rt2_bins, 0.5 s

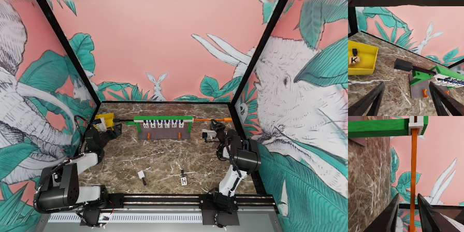R 434 -313 150, 93 37 -5, 6 -2 100, 38. L 384 304 161, 94 -20 -29, -3 -87 49, 90. Camera -118 -55 897, 63 -1 -78, 0 -100 1

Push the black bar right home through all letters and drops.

0 136 130 128 127 128 128 150 138 130 127 129 127 128 0
